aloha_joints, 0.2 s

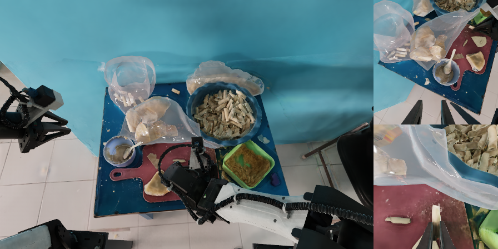R joints 64 100 47 -8 42 45, 259 -41 57, 76 2 -65, 10 -99 8, 9. L joints 23 76 72 -78 44 78, 260 296 237, 37 -59 -72, -85 -53 0, 23. Camera 29 -20 735, 46 3 -89, 6 -100 0
[0.408, 1.328, 1.259, -1.361, 0.766, 1.369, 0.25, 1.110, 1.741, 0.814, -0.140, 0.738, 0.780, 0.10]

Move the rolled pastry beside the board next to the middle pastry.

[0.408, 1.328, 1.259, -1.361, 0.766, 1.369, 0.26, 1.053, 1.739, 0.738, 0.145, 0.573, 0.566, 0.08]
